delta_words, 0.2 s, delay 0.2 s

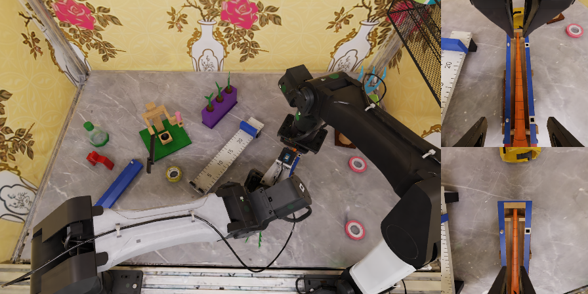R 188 580 321, 5 99 9, 85 0 -52, 12. L 122 589 220, 37 71 60, 85 0 -53, 66. Camera 726, -2 87 49, 100 2 0

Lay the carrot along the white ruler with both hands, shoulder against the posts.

R right 0 open 1 L right 4 down 6 ccw 1 open 1
